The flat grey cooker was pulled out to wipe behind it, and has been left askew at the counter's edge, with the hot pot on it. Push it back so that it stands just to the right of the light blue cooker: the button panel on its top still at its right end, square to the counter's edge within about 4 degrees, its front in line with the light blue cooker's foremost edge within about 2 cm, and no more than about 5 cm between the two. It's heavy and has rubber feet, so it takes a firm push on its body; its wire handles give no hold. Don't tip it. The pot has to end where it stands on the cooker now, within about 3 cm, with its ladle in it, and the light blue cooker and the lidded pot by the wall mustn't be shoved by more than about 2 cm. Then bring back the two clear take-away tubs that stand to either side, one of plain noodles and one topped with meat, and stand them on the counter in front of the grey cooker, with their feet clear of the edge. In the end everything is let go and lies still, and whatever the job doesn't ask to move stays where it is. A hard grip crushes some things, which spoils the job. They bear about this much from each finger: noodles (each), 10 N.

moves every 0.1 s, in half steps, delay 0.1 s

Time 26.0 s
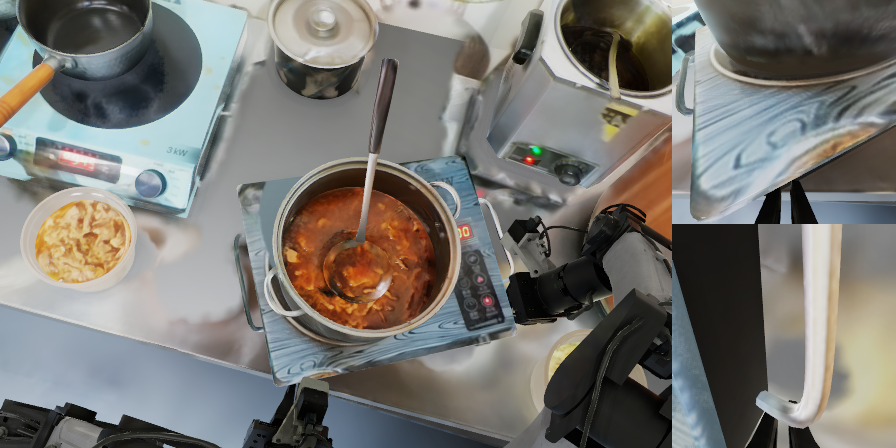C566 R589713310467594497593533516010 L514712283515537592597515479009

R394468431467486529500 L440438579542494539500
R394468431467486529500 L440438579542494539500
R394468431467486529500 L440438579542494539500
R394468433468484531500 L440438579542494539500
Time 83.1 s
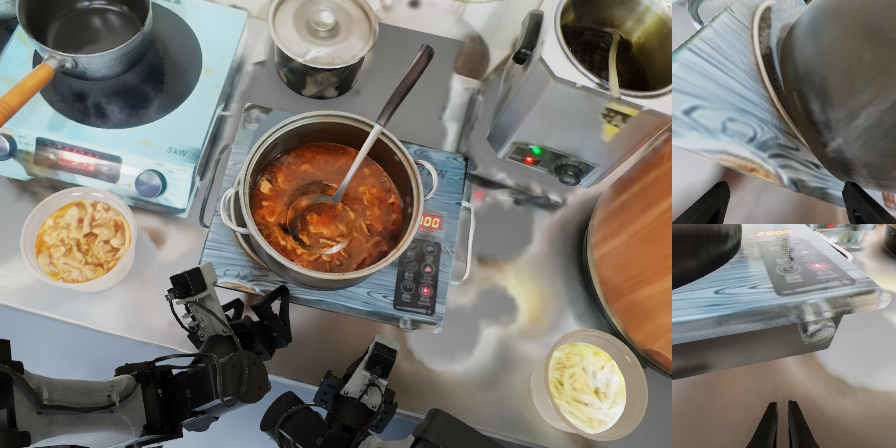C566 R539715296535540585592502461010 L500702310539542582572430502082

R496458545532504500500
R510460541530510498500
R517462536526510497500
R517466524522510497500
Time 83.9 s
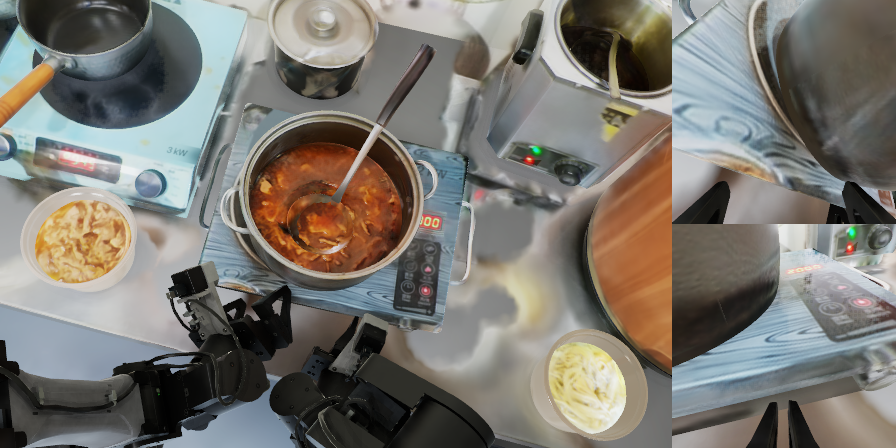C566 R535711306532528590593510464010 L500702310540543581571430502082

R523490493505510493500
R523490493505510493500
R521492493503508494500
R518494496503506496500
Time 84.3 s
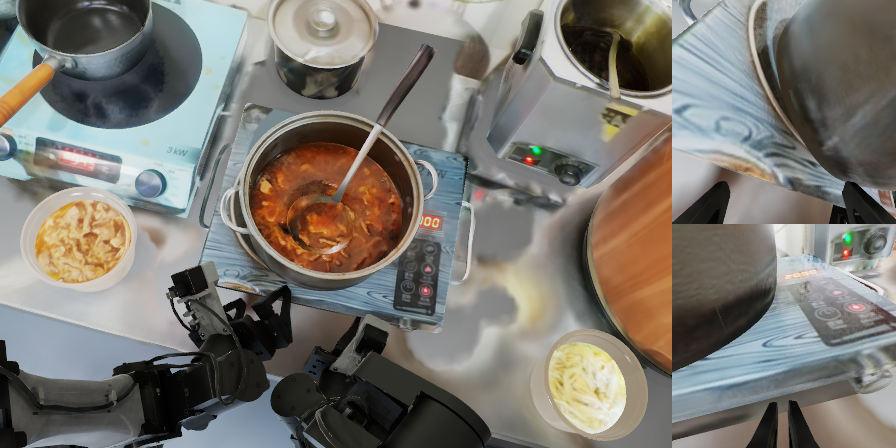C566 R537710305535526590592509462010 L500702310540543581571430502082

R510498497
R504500497
hold
hold
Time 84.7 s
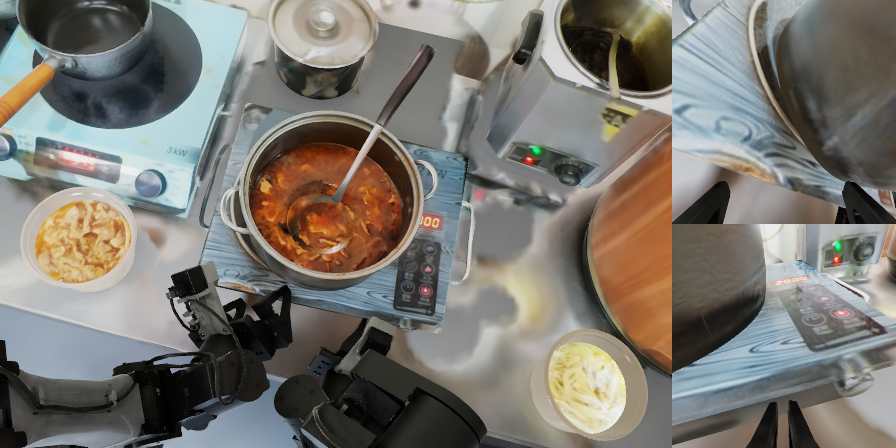C566 R539709305537524590591508460010 L500702310540543581571430502082

hold
R497498508499500504500 L499498510
R498498514499500506500 L500498518500498500500
R494496517499500508500 L505494526502498500500
R486496516502496512500 L514492526504500497500
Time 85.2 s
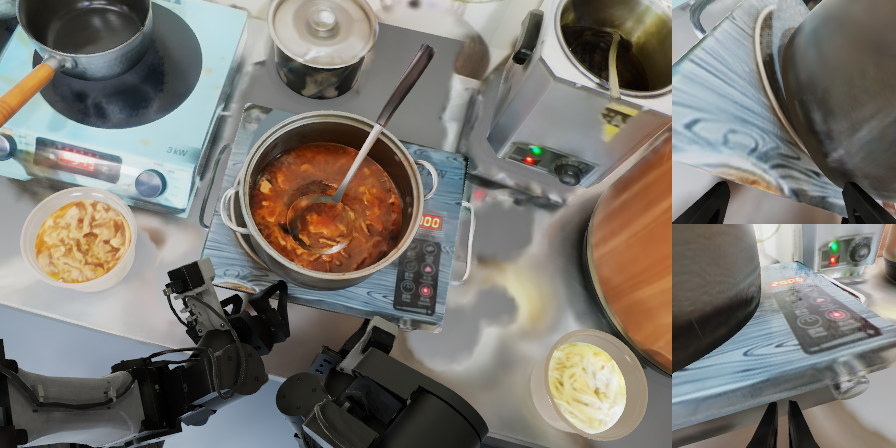C566 R540709305539524589590508458010 L499701313537542583571430504082

R475490522504494516500 L518480532507496493500
R469486526509496519500 L519464540512492486500
R468482531511496523500 L521450540516490482500
R466480533513496524500 L522442541519488479500
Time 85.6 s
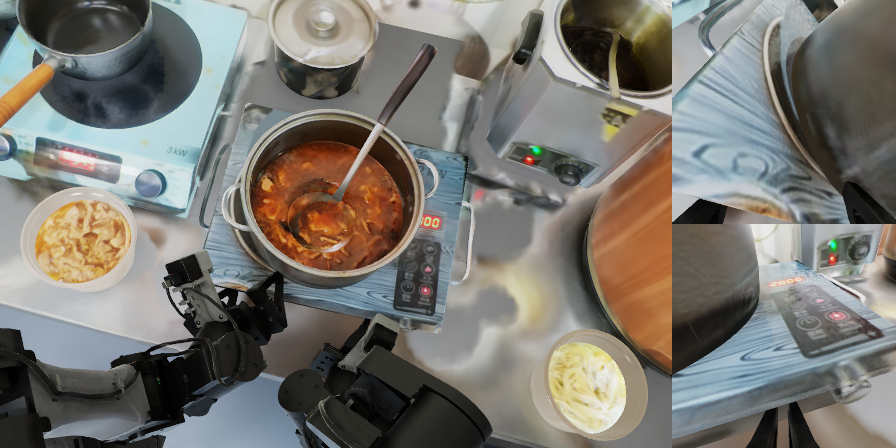C566 R540709306539525589590509458010 L497703316534542584573432505082

R464478535516496526500 L521438540519488477500
R463476537516496528500 L522434543521486475500
R461474540518496528500 L520430546523484475500
R459472542518496530500 L519426548523482473500
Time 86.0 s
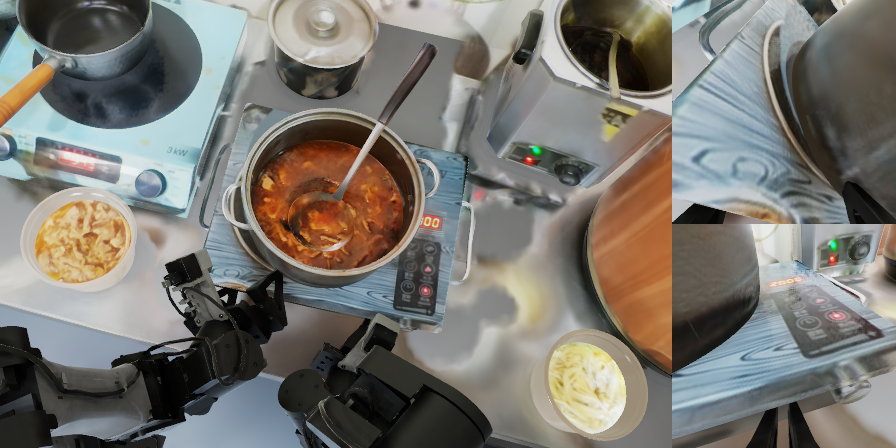C566 R540709306539525589590509458010 L497703316534541585573432504082

R459472544520496532500 L519424550525482473500
R457470544520496532500 L517418554524480471500
R458468546521496534500 L517418554524480471500
R500500500500500500500 L500500500500500500500
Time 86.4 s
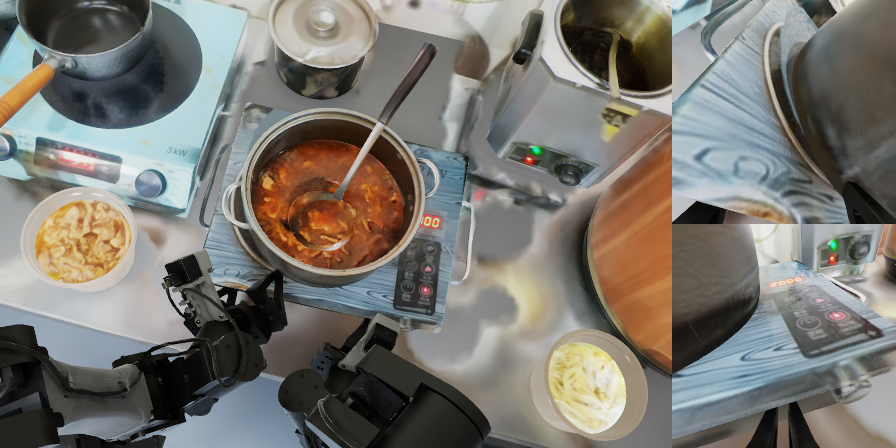C566 R540709306539525589590510458010 L497703316533541585573432504082

L500500500500500500500
R500500500 L497494492
L497494494
L497496494
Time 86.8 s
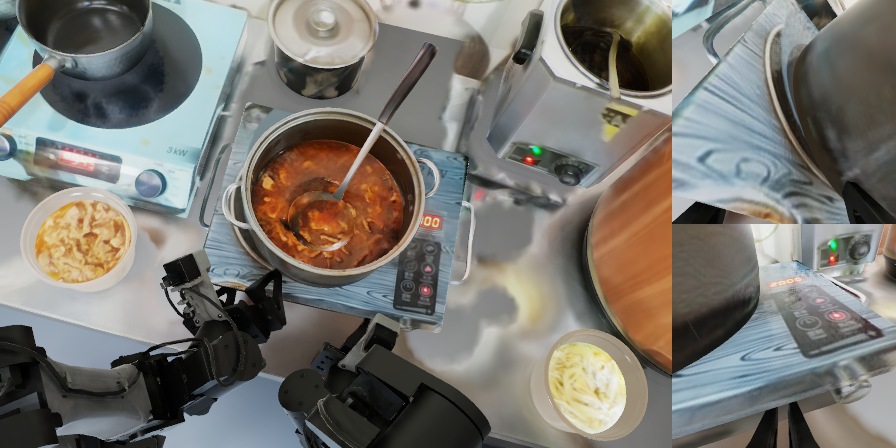C566 R540709306539525589590510458010 L497702316533540585572431504082

L496502497
L497504496
L496504497
R494504485496498503500 L504512481498512518500
R490508469492496501500 L510522468496526533500
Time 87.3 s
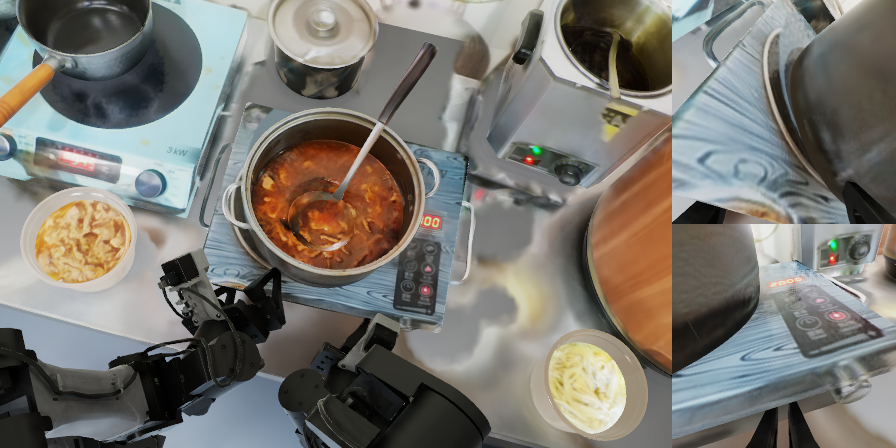C566 R540710306539525589590510458010 L496702316533540585573432504082

R485502464493494509500 L515522460497536539500
R481494464496494517500 L518522457497542541500
R488492469499498522511 L518524457497542541489
R488492473501500526511 L517528459497542541489
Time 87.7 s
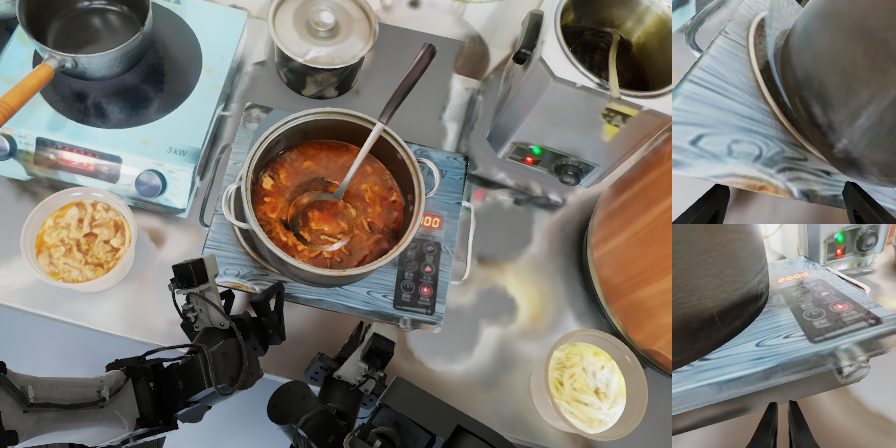C566 R536707302532528590591519462015 L498702311539545580582443492078

R493488481503504536516 L514530468499538540482
R494484487506506544511 L511530476501534538488
R496482497507510554517 L508526487505526534483
R494486501508510557512 L505524495506520531488
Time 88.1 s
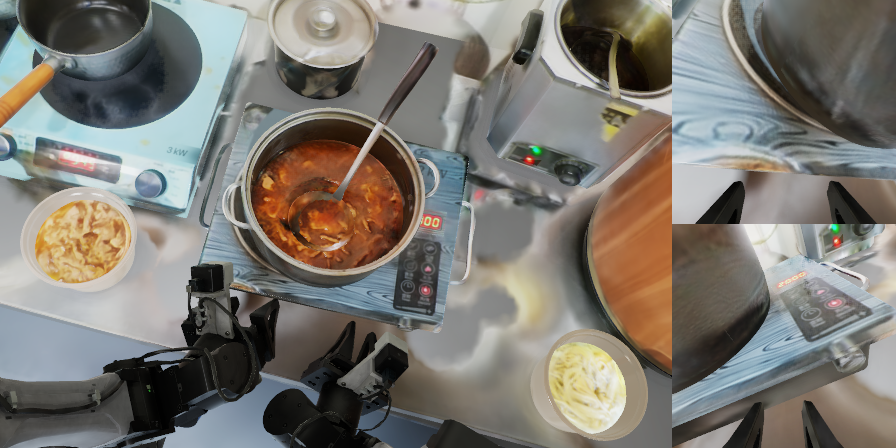C566 R535703300530528591583540461035 L498705309541551576589458480055

R495492509506510560517 L503526504510514533482
R498492516506512562511 L501522510514510530488
R503494522506512560517 L504510516524506527482
R501494524508512557512 L507498521531500522488
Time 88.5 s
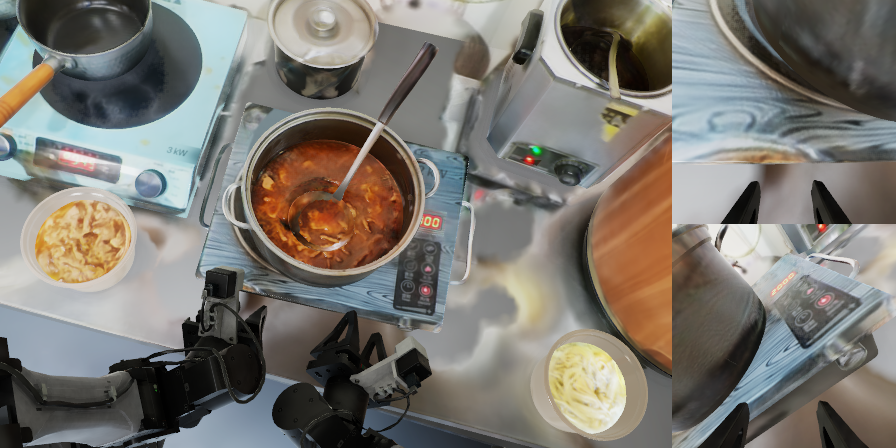C566 R536701302529531591565563458057 L496711309535555576594476474032

R497492525511510553517 L509486519539496519483
R494484527517510550511 L510478517544494514488
R485480526520506544506 L508470515547492508488
R483482522519504538500 L502468516547488506494
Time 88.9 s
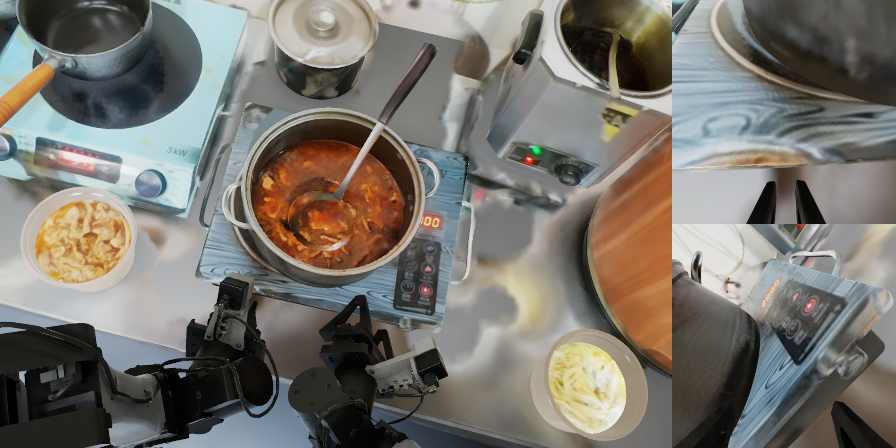C566 R538700305530531590547578458073 L496712311528545585596494472013

R478488519518498532500 L490462515544482500500
R478490517518496530500 L482456519542478494500
R483486520515496524500 L487456522531482492500
R483476526511496519500 L495460525521488491500
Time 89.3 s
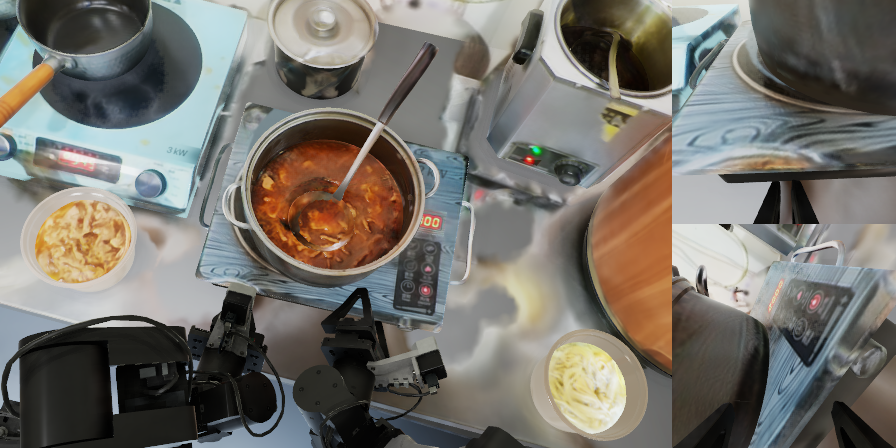C566 R537699307528527592538585463073 L493709313520529594598503479010

R482466529513496518500 L503460522515492488500
R477460527515494518500 L502468518510492487500
R470448530519494522500 L502470514508492487500
R468440533523496523500 L504464516510490481500
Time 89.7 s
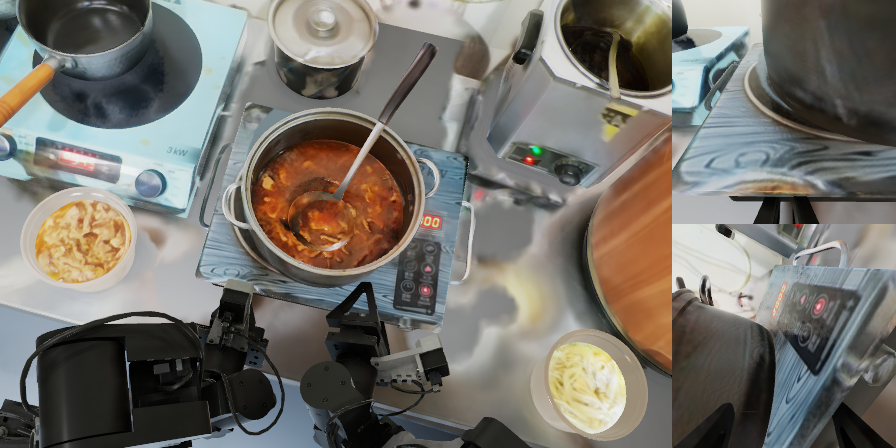C566 R538697309528525593533588466073 L494706314519524595598501480010

R469446528519494520500 L504466516510490481500
R473452526516494516500 L504466516510490481500
R473452526516494516500 L504466516509490479500
R473452526516494516500 L504466516509490479500
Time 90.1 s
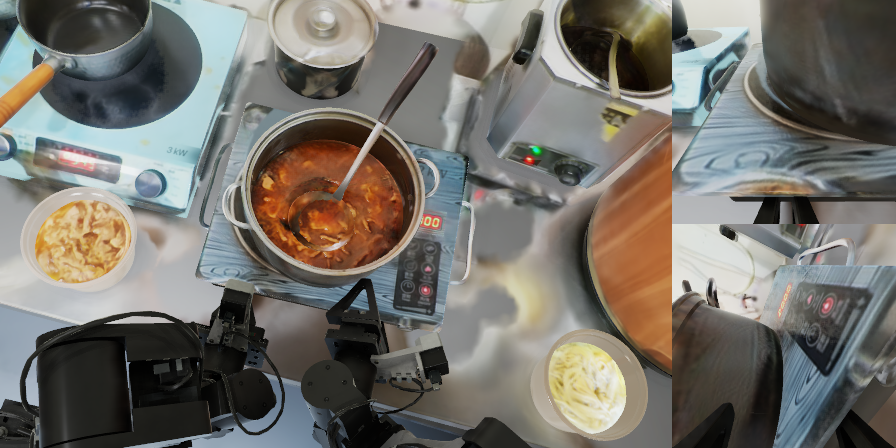C566 R537696310528524593533589467073 L494706314519524595598502480010

R473452526516494516500 L504466516509490479500
R473452526517494518500 L504466516509490479500
R473452526517494518500 L504466514509490479500
R473452526517494518500 L504466514509490477500
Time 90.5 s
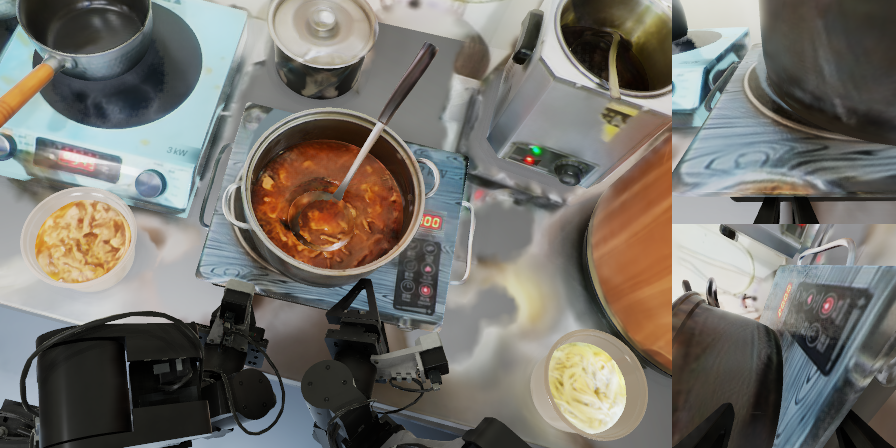C566 R537697310528524593533589467074 L494706314519524595598503480010

R472436530521496521500 L502460518511488474500
R468424535526496525500 L502456518510486472500
R467414539530496528500 L502452518512486470500
R465406543533496532500 L501448520514484468500
R463402543535496534500 L501446522514482468500
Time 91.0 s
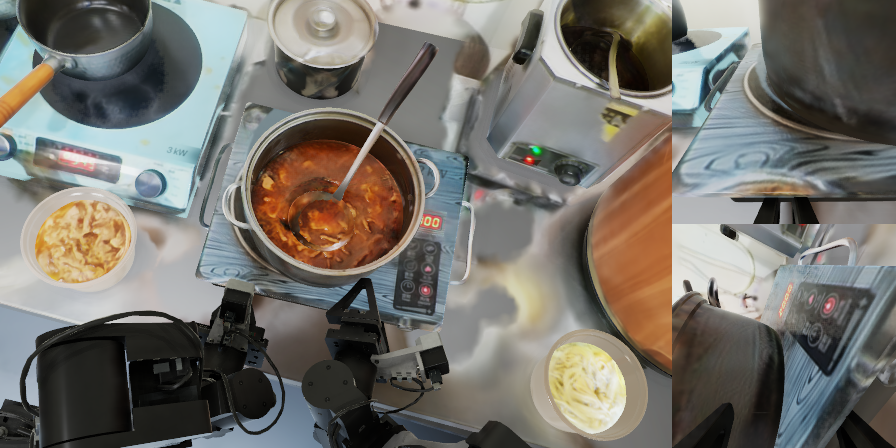C566 R537696310528524593533589467074 L494706314519524595598503480010

R464398545537496535500 L501444524514482466500
R462396547539496535500 L501444524514482466500
R462394549539496535500 L501442526516482466500
R461394552539498533500 L502440528515482464500
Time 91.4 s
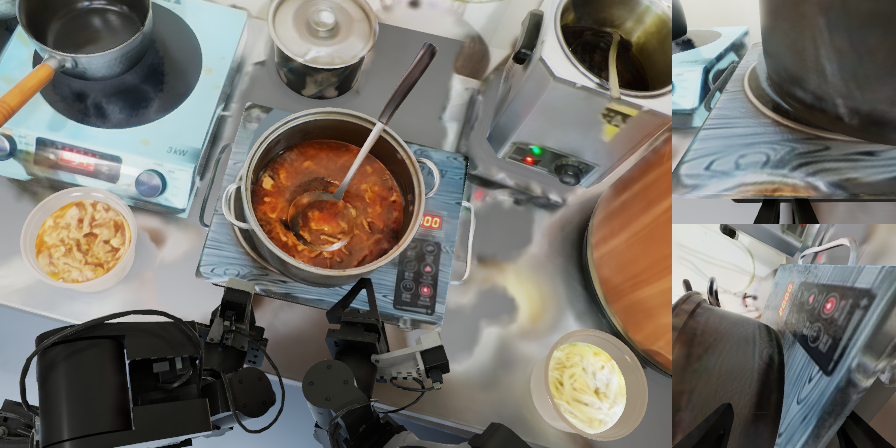C566 R537696310527525593533589467074 L494706315519525595598503480010

R461394554541496533500 L504440530515482464500
R461394556541496533500 L504438532515482462500
R461394558540498531500 L505438534515482462500
R462394560540498531500 L505434538517482459500
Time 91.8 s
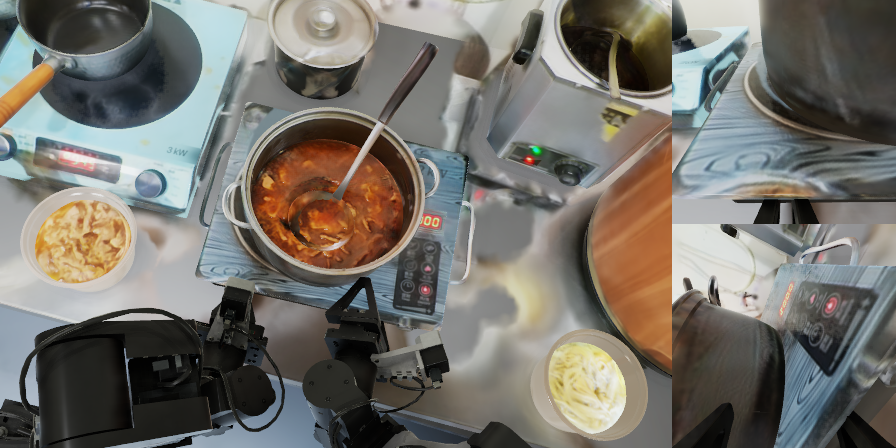C566 R537696310527524593534588467074 L494706315519525595598503480010

R462394562541498533500 L507436537515482460500
R462394560541498533500 L509436535515484460500
R464396559540498531500 L508436533517484459500
R464396559540498531500 L510434533517484459500
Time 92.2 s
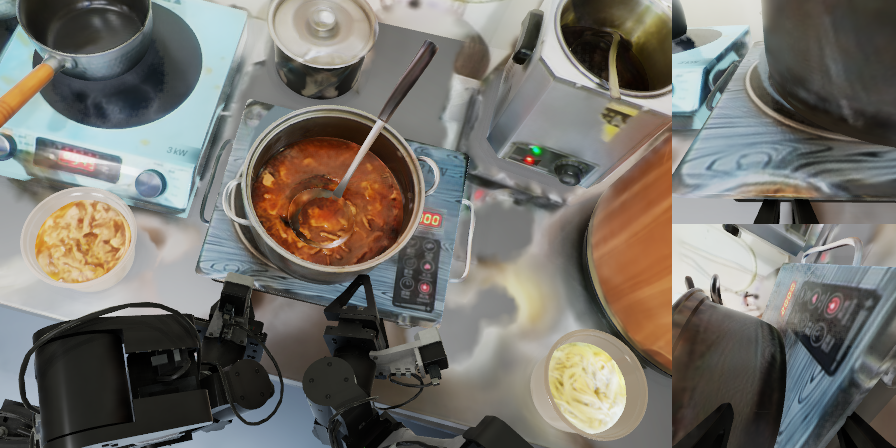C566 R537696311527524593535588468075 L493706316519526595598503480010

R464396559540498531500 L511434535517484459500
R464396559540498531500 L512432533517484459500
R464398561540498529500 L513432535517484457500
R464398561540498529500 L515432534518486457500
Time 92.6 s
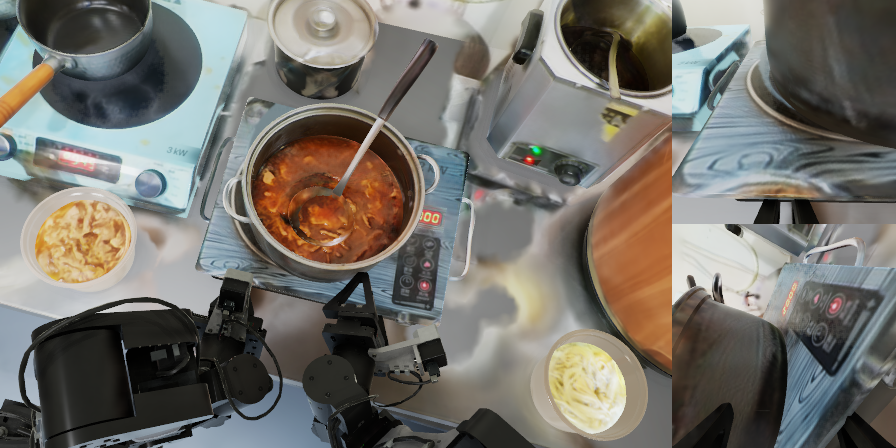C566 R536696312527523593536588468075 L493706317519526595598503480010

R464398563540498529500 L515430534518486457500
R466398563540498531500 L517430534518486457500
R466398565540498529500 L517428536518486457500
R466398563540498529500 L517428536518486457500
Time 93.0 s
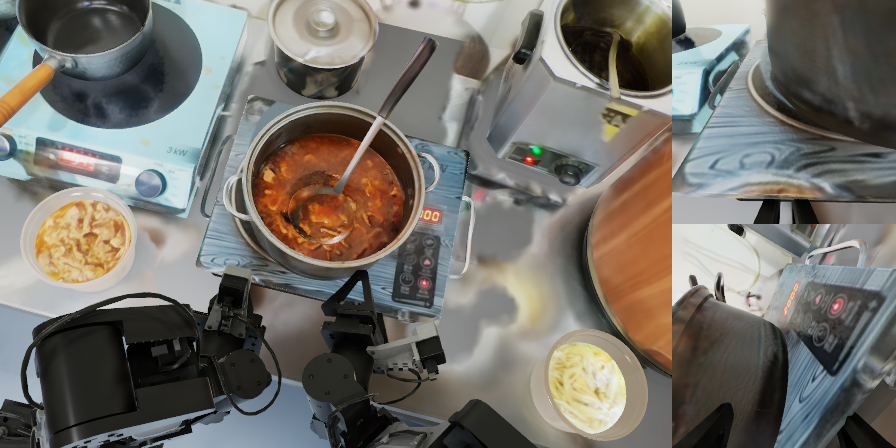C566 R536696313528522594537587468075 L493706319519526595598502480010

R466398563540496529500 L519428534518486457500
R466400563540496529500 L519426534518486457500
R466400563540496529500 L519426536520486457500
R467396569540498531500 L519426538520486457500
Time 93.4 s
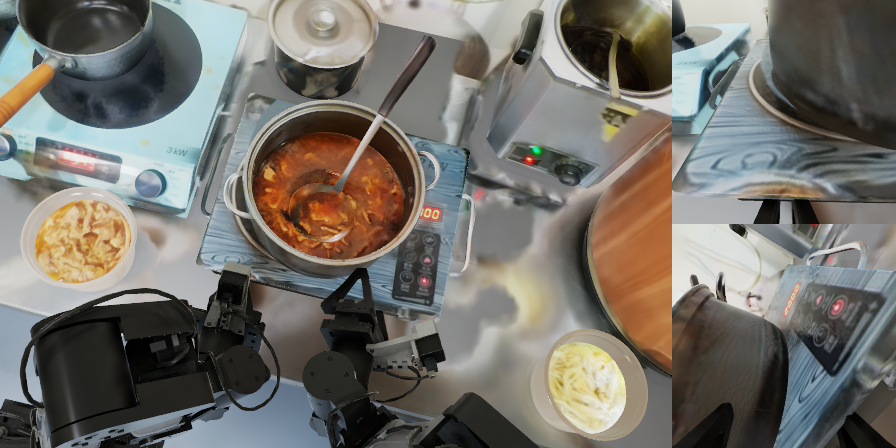C566 R536695313528521594538587469075 L493706319519527595598502480010

R465400567540496529500 L521424540520486457500
R466402565538496529500 L521424538520486455500
R466402565538496529500 L523424537520486455500
R466402565538496529500 L523424537520486455500
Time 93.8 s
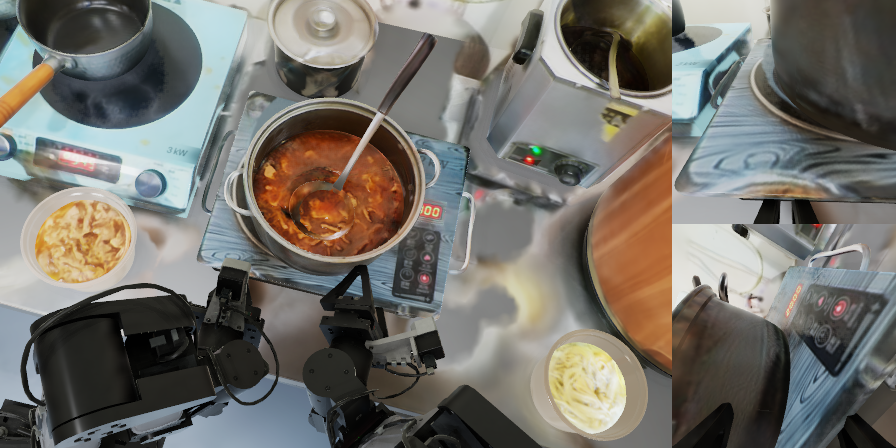C566 R536695314529520594539587469075 L492706321519527594598502480010

R466402565538496527500 L523422537520488457500
R466404565538496527500 L525422537520488457500
R465404567538496527500 L525422539520488457500
R467404567538496527500 L525422539520488457500
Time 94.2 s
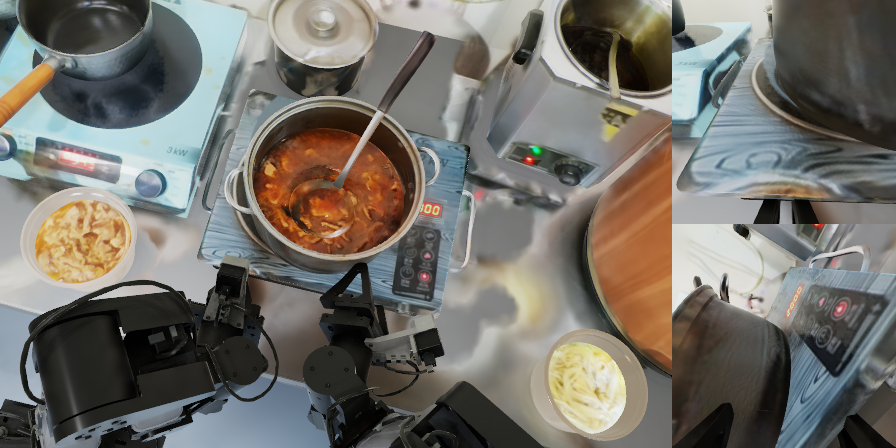C566 R537695315530520593540586469075 L492706321518527594598501481010

R465400573540496529500 L526420541522488457500
R461406572538494525500 L526420543522488457500
R463406568538494527500 L528420541522488457500
R465406567538494529500 L529418538522488455500
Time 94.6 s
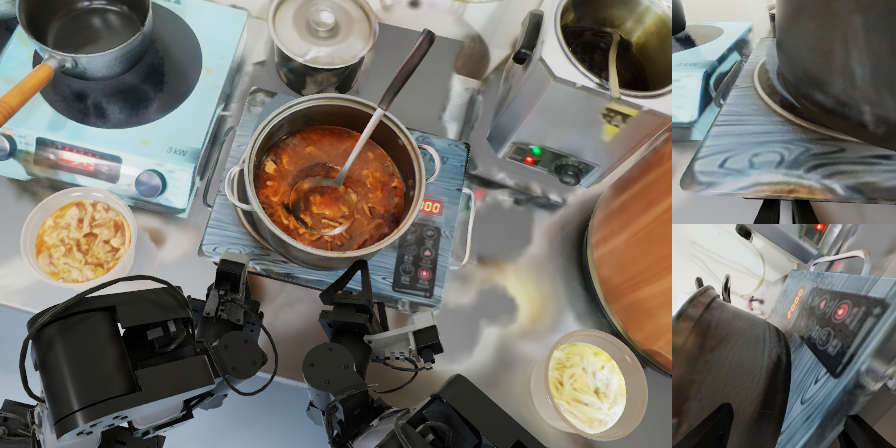C566 R537695316531519593541586469075 L492706323518528594598501481010

R465406567538494529500 L529418538522490455500
R465406567538494529500 L531418538522490455500
R463406570538492527500 L532416540522490455500
R462398580540492531500 L532416540522490455500
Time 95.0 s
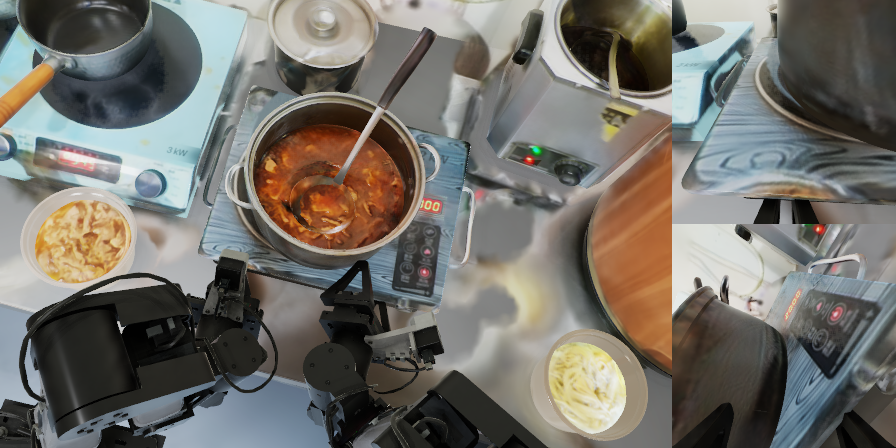C566 R538695316532519593542585469075 L492706323517528594598501482010

R456402577540490529500 L532416542522490455500
R500500500500500500500 L500500500500500500500
R500500500500500500500
R503504490 L500498498
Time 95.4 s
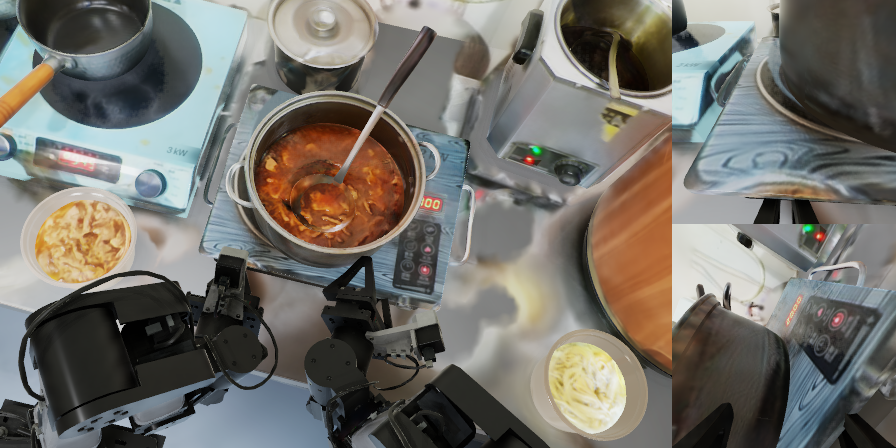C566 R539695316534518592542585468075 L491706324517528594598501482010

L499496496
R494496499 L501496496
R494496501 L499496496
R494496501 L499498496
R488498504503496508506 L500496498
R478500505506494513506 L502496498504500497500
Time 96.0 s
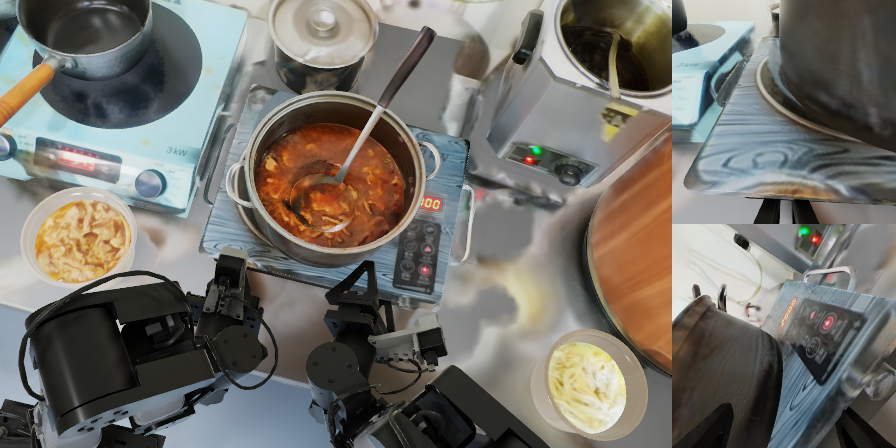C566 R539696316535518592542585467077 L491706324517528595598501482010

R473500508508492515506 L504496497
R467494512510492517500 L508496497503500494500
R470484520510492517500 L510492501505500491500
R471468528512490517500 L511486505507500489500
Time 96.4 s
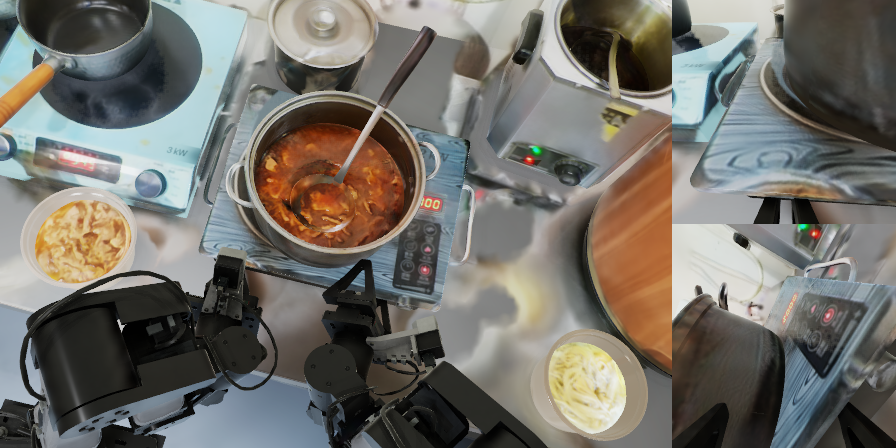C566 R538696316533517593538587470082 L491706324516527595599501484010

R466450535517488520500 L513476508508498485500
R461438540523486523500 L516464512511496478500
R463432539526488525500 L518454516513496474500
R459426544530488526500 L520444517516494470500
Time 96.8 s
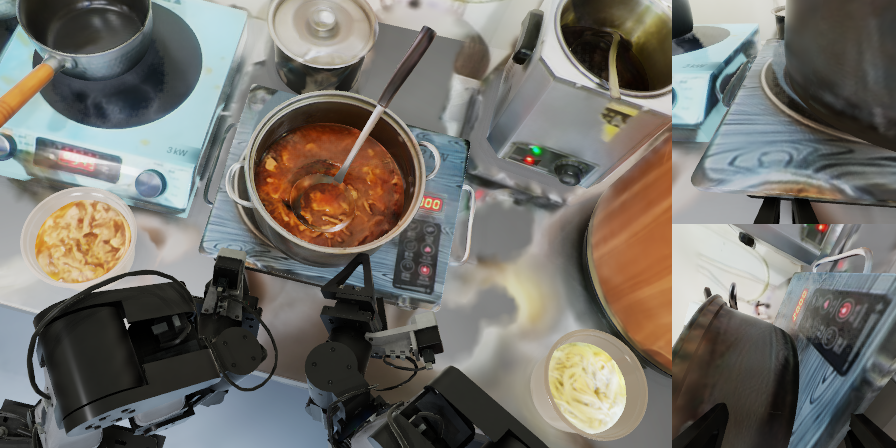C566 R537693317531516594535590473082 L491706324515527595599501484010

R456416546532486530500 L521438519518494467500
R452408551537486533500 L521432523519492463500
R450404551539484533500 L521432523521492463500
R449402553539484535500 L521430523521492463500
R449400555539484535500 L522430525521492461500
R447398556539484535500 L522428527521492461500
R447400558539484533500 L522428529521492459500
R447400559538484531500 L522428529521492459500
R448400561538484531500 L522428531521492459500
R448400563538484529500 L523426533520492457500
R446398566538484529500 L523426535520492457500
R447400568538484527500 L525426537520492457500
R447400570538484527500 L525424537520492457500
R447400570538484527500 L527424537520492455500
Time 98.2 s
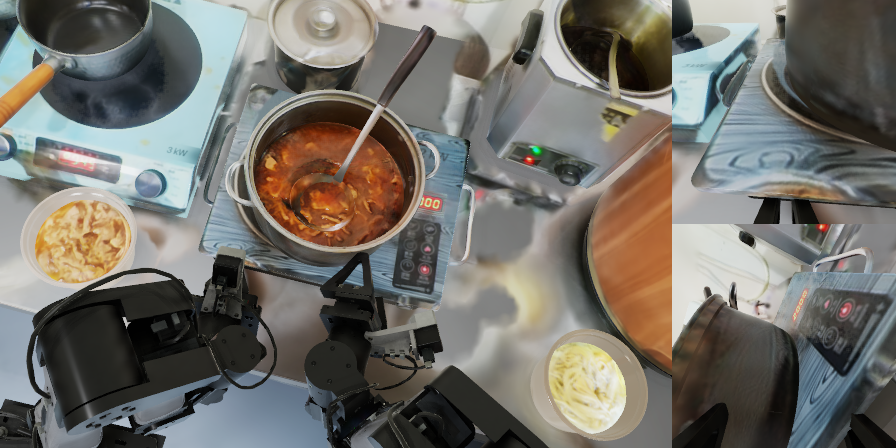C566 R536693317531516594536589473083 L490706324515527595599500484010

R447400572538486525500 L527422539522492455500
R447400572540486525500 L528422541522492455500
R449400571540486525500 L528422541522492455500
R449398571540486525500 L530420540522492455500
